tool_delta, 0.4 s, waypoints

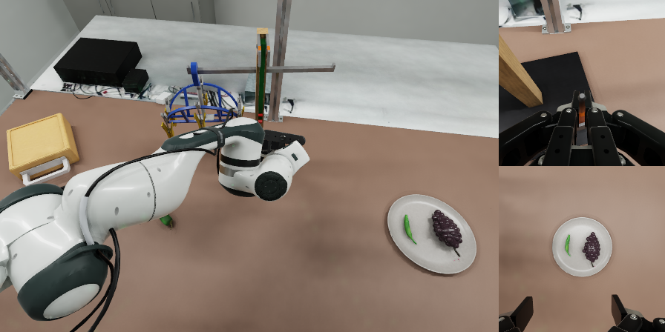R 559 374 324, 0 100 -2, 100 0 3, 88. L 107 729 559, 18 64 75, 97 0 -24, 8. Camera 839, 0 82 57, 100 0 0

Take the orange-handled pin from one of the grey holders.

L514498485500499500492
